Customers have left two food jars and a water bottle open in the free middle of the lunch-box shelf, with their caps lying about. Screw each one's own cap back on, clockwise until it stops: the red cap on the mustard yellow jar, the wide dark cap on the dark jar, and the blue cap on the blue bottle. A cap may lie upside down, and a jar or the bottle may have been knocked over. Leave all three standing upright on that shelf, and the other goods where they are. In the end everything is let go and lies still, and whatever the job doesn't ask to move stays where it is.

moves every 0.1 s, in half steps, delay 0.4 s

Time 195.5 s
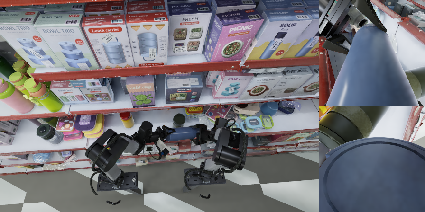C560 R543744345433563539499552415074 L515732338587541528464591479074

R510486527518498496490 L503478508491494489490
R510486527518498496490 L505480508491494489490
R510486527518498496490 L503480508491494489490
R510486527518498496490 L505480508491494489490
R510486527518498496490 L503480508491494489490
R510486527518498496490 L503480508491494489490
R510486525518498496490 L505480508491494489490
R510486525518500496490 L505480508491494489490
R510488523516500497490 L503480508491494489490
R510490521514500497490 L503482506489494489490
R510490519514500497490 L503482506487496489490
R510490519514500495490 L503482506487496489490
R510490517512500495490 L504482504487496489490
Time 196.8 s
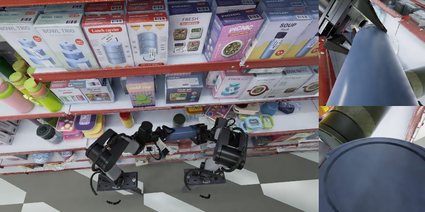C560 R543744346433562540500554416074 L515731338587540529464591480074

R510490517512500495490 L504484504487496489490
R510490517512500495490 L502484504487496489520
R510490517512500495490 L504484504487496489520
R509492515512500495490 L504486502489496491516
R505496508506500495490 L501504490490500499500
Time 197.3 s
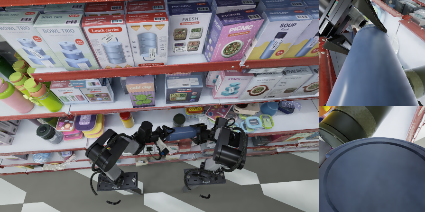C560 R543744346433562540500554416074 L515731338587540529464591481074

R504500504 L501508488490502501500
R504502500 L501510486490504503500
R504504500 L486510475490506505500
R504504500 L471508464488508505500
